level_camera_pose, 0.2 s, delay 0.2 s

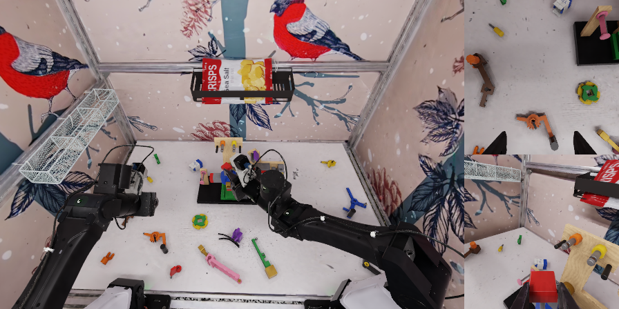R -19 528 449, -65 6 75, 74 -14 65, 25. L -281 595 374, 6 82 56, 100 -2 -7, 59. Camera 802, -1 72 70, 100 2 0
R495632362435506575574486565025 L430649343506582556600498493059

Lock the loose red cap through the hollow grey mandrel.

R495630367432502573573496568014 L428647344503580559600499497060
